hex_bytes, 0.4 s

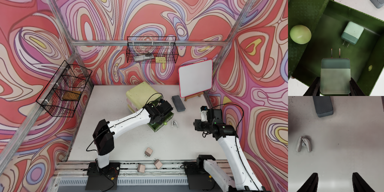R 361 716 359, 1 83 55, 100 1 -3, 50. L 78 707 409, 8 86 51, 91 15 -39, 41. Camera 883, 0 77 64, 100 0 0

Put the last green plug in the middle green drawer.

8008008008008008007A37CB77CA0D7F17F5803B40
